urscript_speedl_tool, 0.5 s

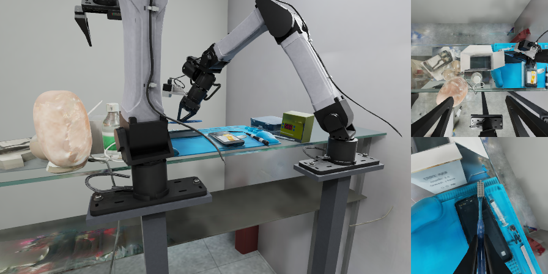R -94 154 840, -56 83 3, -1 -5 100, 12. L -240 -87 637, -16 88 45, 94 -1 35, 92. Camera 222, 0 25 97, 100 0 0

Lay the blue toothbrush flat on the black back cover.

speedl(in_tool([-0.032, 0.015, 0.060, 0.06, 0.00, -0.06]), a=5) # right
rq_move(255) # right
speedl(in_tool([0.000, 0.000, 0.000, 0.00, 0.00, 0.00]), a=5) # left
rq_move(0) # left
